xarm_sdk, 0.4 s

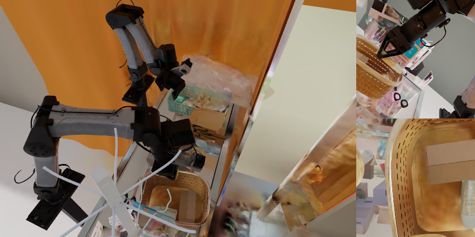R 382 -130 147, 25 2 -97, 16 -99 2, 32. L 254 133 223, 31 -95 8, -76 -20 62, 60. Camera 519 -435 820, -24 60 -77, 93 37 0
right.set_servo_cartesian([381.7, -130.1, 147.2, 178.8, -14.3, 9.7])
right.set_gripper_position(291)
left.set_servo_cartesian([254.5, 132.7, 223.5, 82.8, -51.1, 23.9])
left.set_gripper_position(538)

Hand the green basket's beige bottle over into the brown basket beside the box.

right.set_servo_cartesian([397.7, -156.3, 155.8, 169.5, -14.9, 13.2])
right.set_gripper_position(177)
left.set_servo_cartesian([256.3, 137.2, 205.5, 86.5, -38.2, 21.9])
left.set_gripper_position(534)
